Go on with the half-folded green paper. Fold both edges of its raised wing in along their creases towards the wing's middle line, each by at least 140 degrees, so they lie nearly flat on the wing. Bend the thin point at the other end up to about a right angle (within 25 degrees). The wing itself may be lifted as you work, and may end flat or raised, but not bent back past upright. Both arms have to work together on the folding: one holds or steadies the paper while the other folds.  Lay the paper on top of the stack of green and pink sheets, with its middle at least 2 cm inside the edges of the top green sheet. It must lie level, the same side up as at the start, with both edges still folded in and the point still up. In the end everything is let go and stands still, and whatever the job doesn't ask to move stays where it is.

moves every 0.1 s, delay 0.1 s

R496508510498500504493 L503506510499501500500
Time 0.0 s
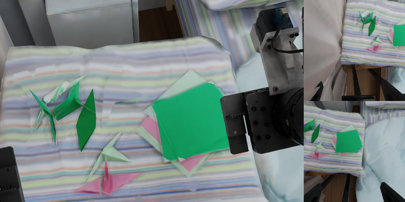C561 R530625315490587549597499523095 L440630293492590543597497524095

R492516520497501507493 L507513520499503500500
R488524531495501511485 L509520530498504500489
R485528537495501514488 L508523535498503500489
R484527539496502515494 L506522537500502501494
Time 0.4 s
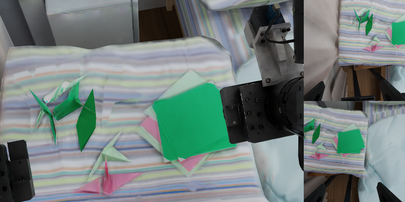C561 R529630320486589544597504523080 L444634298496591540598497518087

R483525539497502516488 L506521537501501502493
R482524539498502516488 L506521537501501502493
R482524539498502517493 L506521538501502502495
R482526538497502517488 L505523538500502501492
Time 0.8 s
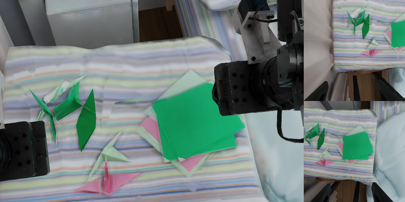C561 R524640331476589539596517520066 L447642308497592538599498513078

R482526538496502517488 L506525537500502501493
R482526538496502517493 L507525536500502501500
R482524538497502517488 L507524536501502501493
R482520539498503517488 L507525535501502501493
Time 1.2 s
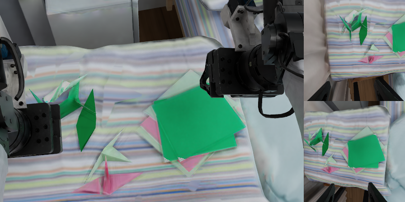C561 R520651341465588532593532516051 L450650319499594535600498508070

R482517539499503517494 L506525535501502501500
R482518539499502517488 L507526535501503501492
R481521538498502517488 L507526535501503501492
R481522537497502517493 L507525535501503501500
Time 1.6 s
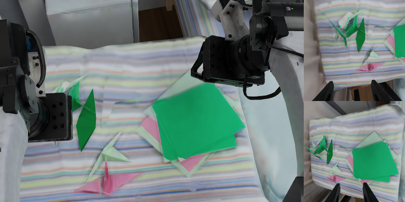C561 R515660352454584529589544512035 L453661328501595532600498504060

R481523536497502518487 L506525535502504502493
R481523535497502518488 L506525534502504502493
R481523534497502518494 L505526533502504502500
R481524531497502517489 L505528530502505502493
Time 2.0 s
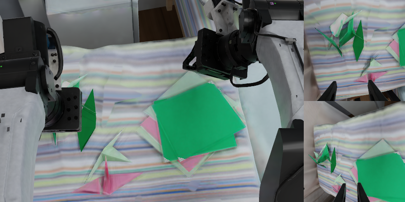C561 R511670362444579525582556507020 L456671336502596530600498500052

R481523528497501516489 L503527526502505502493
R483520523497501515495 L503524522502505502500
R484516520498501514500 L502520518502504501500
R487509514499500511500 L502514515502503501500
